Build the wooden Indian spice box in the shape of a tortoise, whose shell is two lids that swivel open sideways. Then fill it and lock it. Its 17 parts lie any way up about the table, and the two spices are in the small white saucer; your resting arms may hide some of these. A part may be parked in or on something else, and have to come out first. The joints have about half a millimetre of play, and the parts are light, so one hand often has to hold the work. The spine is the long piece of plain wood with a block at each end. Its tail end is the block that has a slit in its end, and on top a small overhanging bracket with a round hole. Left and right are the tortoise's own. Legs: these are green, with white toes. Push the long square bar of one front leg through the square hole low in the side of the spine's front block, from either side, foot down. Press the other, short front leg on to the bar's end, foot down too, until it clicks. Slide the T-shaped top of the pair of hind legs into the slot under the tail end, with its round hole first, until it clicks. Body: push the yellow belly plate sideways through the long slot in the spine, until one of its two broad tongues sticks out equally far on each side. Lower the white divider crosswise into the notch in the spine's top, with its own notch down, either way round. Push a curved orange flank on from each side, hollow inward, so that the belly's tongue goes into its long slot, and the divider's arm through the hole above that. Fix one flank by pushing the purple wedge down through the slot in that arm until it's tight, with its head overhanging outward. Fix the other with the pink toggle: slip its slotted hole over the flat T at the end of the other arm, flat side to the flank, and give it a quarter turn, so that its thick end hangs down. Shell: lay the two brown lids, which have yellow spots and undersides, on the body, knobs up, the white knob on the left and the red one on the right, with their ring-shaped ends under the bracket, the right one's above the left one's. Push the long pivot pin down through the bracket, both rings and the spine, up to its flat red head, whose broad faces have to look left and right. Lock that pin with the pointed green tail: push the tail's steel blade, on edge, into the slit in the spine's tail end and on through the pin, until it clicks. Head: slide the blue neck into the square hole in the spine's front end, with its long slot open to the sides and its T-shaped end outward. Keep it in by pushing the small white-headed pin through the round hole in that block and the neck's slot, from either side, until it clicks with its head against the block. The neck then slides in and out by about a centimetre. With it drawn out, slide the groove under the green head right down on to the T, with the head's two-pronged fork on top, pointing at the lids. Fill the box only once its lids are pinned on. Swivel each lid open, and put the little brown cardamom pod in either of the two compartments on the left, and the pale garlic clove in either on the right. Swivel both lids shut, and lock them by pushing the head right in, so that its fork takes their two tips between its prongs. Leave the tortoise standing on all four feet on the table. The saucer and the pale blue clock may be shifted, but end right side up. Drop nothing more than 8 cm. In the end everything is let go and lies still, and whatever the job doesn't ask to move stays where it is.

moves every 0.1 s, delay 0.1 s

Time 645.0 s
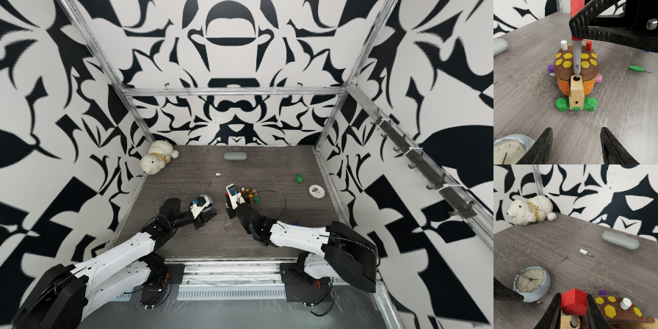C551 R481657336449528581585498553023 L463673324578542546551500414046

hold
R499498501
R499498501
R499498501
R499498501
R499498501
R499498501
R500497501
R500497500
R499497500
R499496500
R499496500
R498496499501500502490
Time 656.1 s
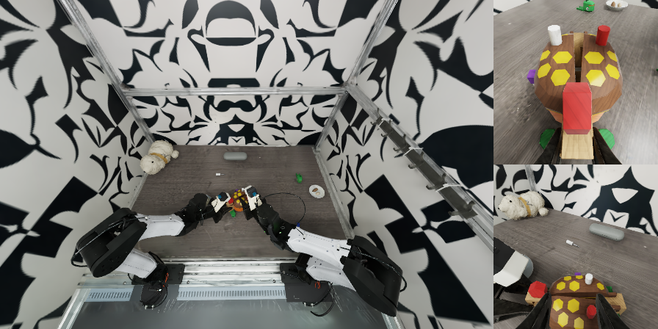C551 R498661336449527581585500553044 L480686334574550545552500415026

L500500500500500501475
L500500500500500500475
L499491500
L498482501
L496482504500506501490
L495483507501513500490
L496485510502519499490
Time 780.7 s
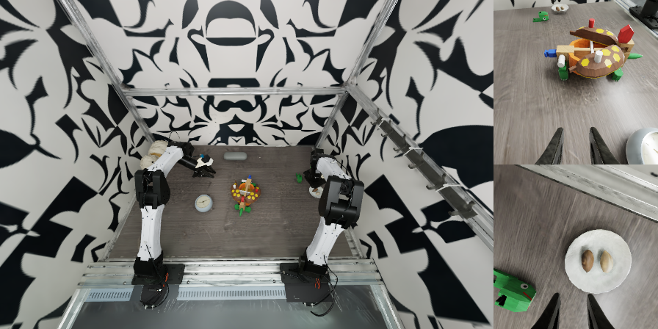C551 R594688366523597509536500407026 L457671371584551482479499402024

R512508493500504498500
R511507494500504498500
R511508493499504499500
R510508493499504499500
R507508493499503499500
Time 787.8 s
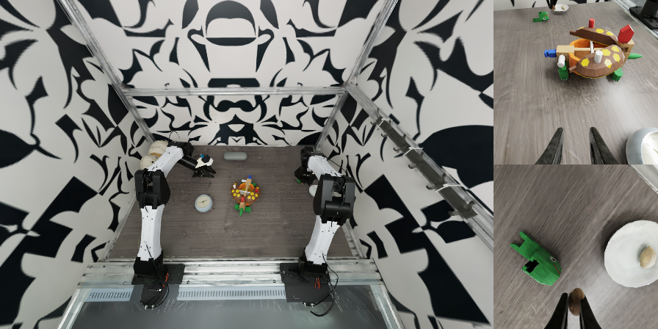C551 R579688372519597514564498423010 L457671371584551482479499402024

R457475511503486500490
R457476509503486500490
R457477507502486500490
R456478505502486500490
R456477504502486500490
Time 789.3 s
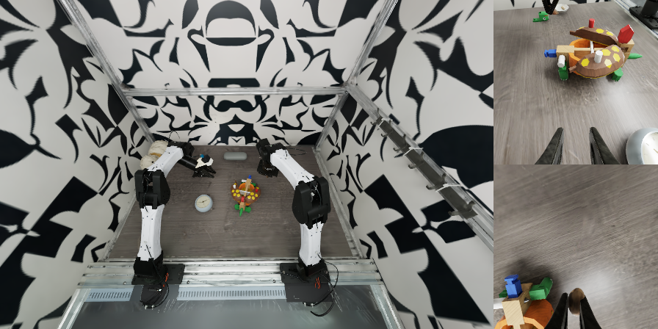C551 R528672373508597525595500468010 L457671371584551482479499402024

R458490485499486500490
R459490484499486500490
R460490484499486500490
R462491483499487500490
R465493483499488499490
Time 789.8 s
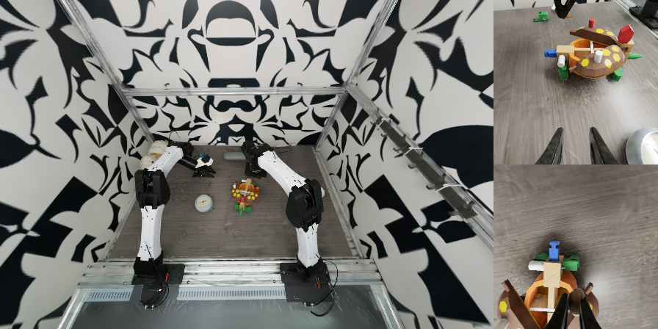C551 R510668366503597526599500488010 L457671371584551482479499402024

R470495484499489499490
R475496487500491500490
R483496491500494500490
R488501494500496500490
R491504496500497500490
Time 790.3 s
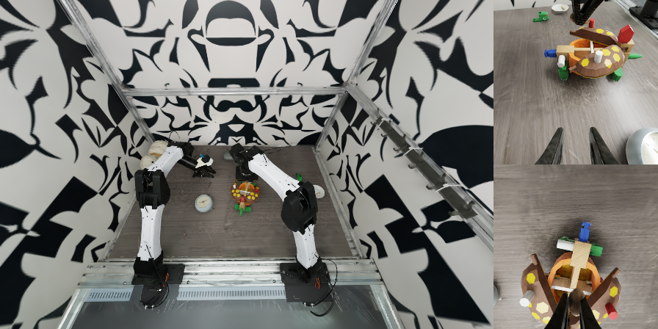C551 R501667361501597525600499499010 L457671371584551482479499402024

R492507497500497500490
R492509497
R492510497501497501490
R491509498501497501490
R491508499501497501490
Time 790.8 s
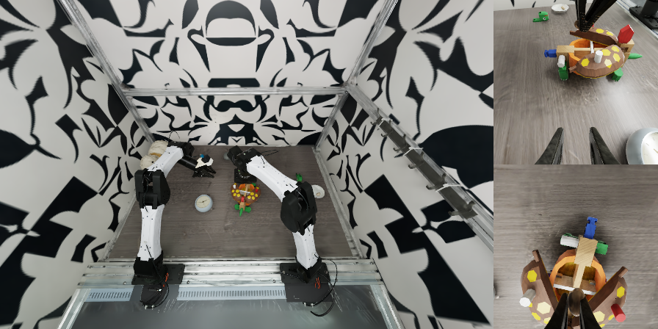C551 R500671359501597524600498502010 L457671371584551482479499402024

R491502500502498502490
R493501500
R495501500
R495499500
R495499500
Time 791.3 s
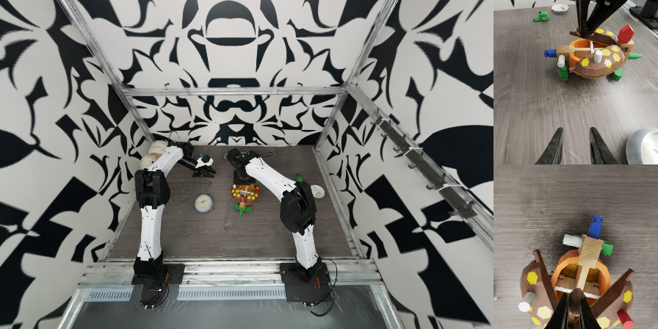C551 R498672359500597525600499503010 L457671371584551482479499402024

R496499500
R497499499
hold
hold
hold
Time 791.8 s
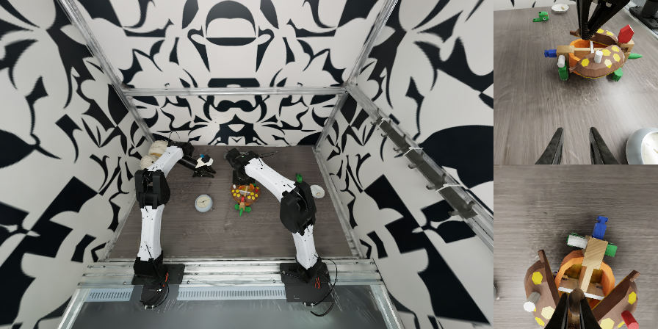C551 R497672359499597525600500504010 L457671371584551482479499402024

hold
R501503500
R500508500
R500512500
R499512502
R499511503
R498511503
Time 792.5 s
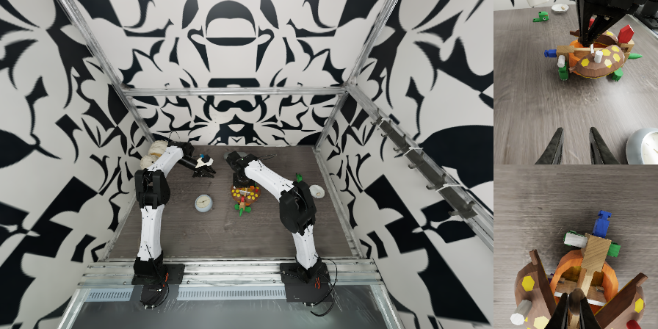C551 R498677358500597524600499504010 L457671371584551482479499402024

R498511503
R498511503
R498507504
R498503504
R498500503
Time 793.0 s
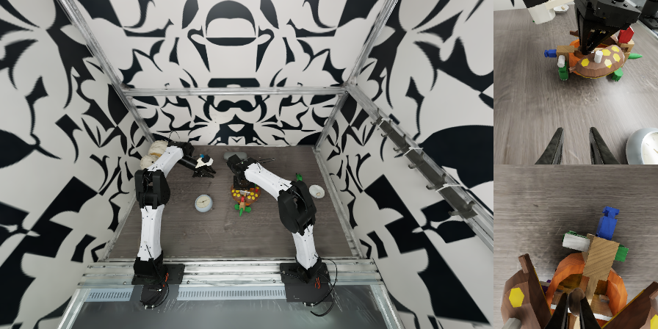C551 R498681358500597525600499504010 L457671371584551482479499402024

R500500502
hold
hold
R501500500500500500514
R501500500500500500508
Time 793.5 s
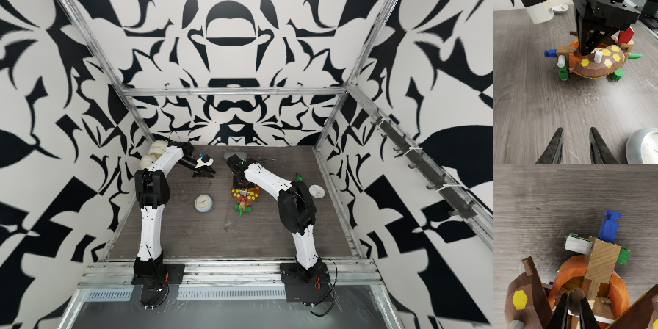C551 R497681359499597526600500504011 L457671371584551482479499402024

R501500500500500500505
hold
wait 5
R500493500
R500486500
R500477500
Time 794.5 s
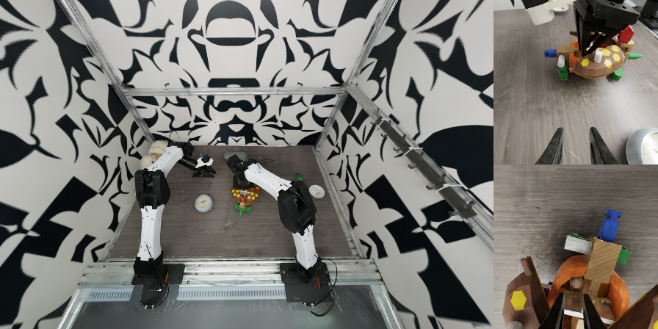C551 R498681359500597525600499504017 L457671371584551482479499402024

R499469501
R500467501
R502469499
R503479497
R503487496
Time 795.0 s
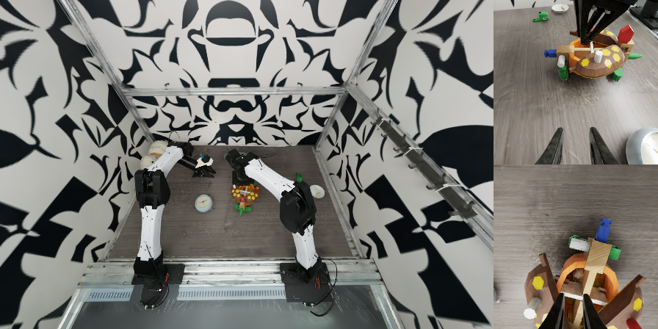C551 R497672360498596527600501504017 L457671371584551482479499402024

R503494496
R502494497
R501494499
R500494499
R500494500
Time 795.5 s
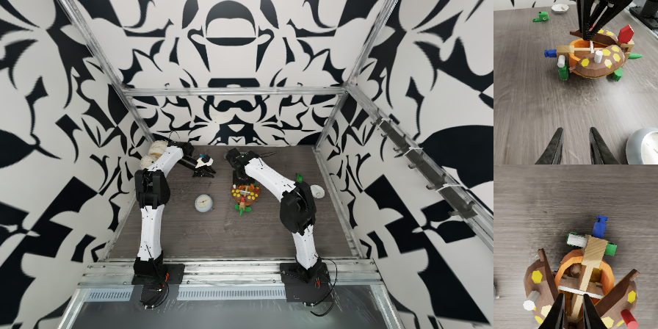C551 R498672359500597525600499504017 L457671371584551482479499402024

R499494501
R499495501
R499497501
hold
hold
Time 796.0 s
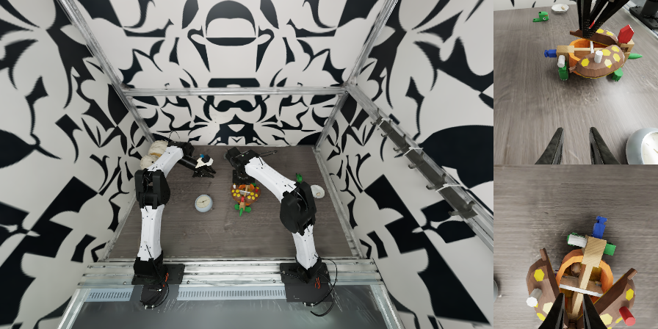C551 R497670359499597525600500504017 L457671371584551482479499402024

hold
R511495505499503500500
R521490511499505500500
R531493516498507499507
R540501518497509499507
R543509516496509498505
R542513513495508498500
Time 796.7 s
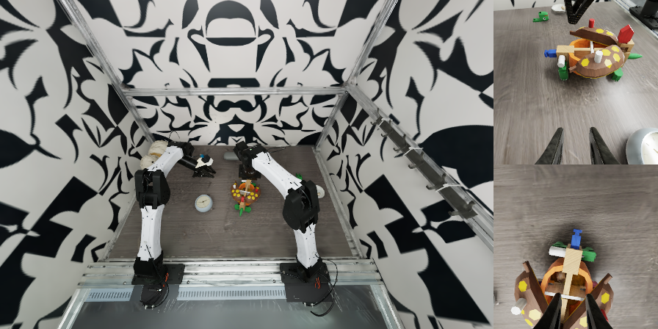C551 R507667365501597525600500495023 L457671371584551482479499402024

R542515510494508499500
R542518509494508499500
R529516504495505499500
R528516503495505499500
R531516503495505499500
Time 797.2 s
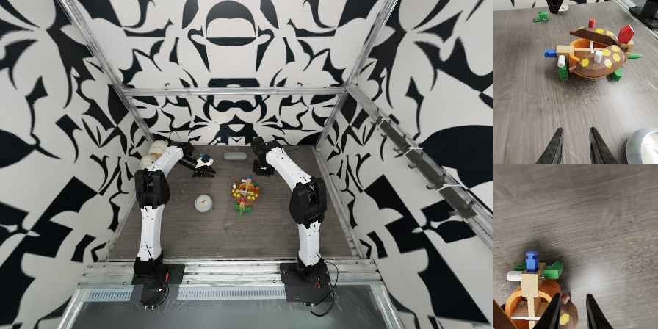C551 R524670371504598521598500481024 L457671371584551482479499402024

R538518505495507500500
R530516503495505500500
R532516503496506500500
R532516502496506500500
R537519501495507500500
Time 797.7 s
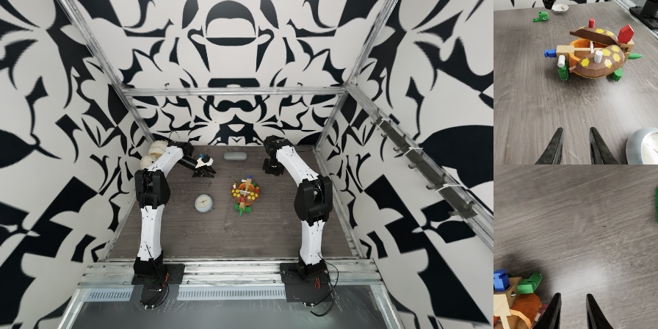C551 R537673373506598517596499472024 L457671371584551482479499402024

R529515501496505500500
R531515500496506500500
R532517498496506501500
R538520497495507501500
R529517497496505501500
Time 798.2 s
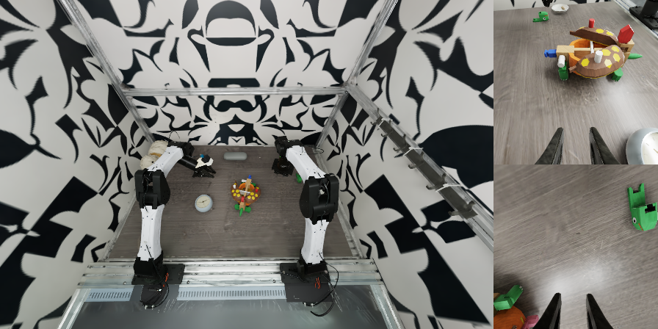C551 R551675373506599513592499462024 L457671371584551482479499402024

R531515497496506501500
R531516495496506501500
R537519493495508502500
R529517493495506502500
R531517492496506502500
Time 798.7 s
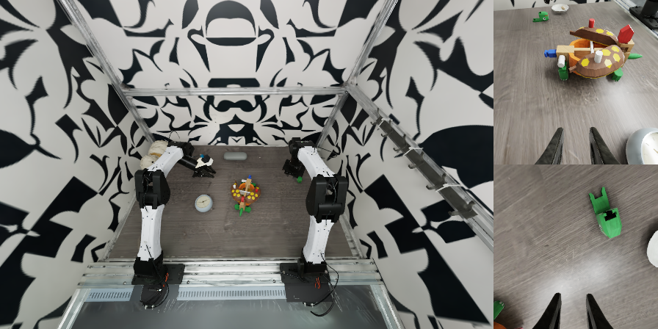C551 R564677373506599510588499453024 L457671371584551482479499402024

R530519490495506502500
R535521487495507502500
R526517490496505502500
R529517488496506502500
R530517487496506503500
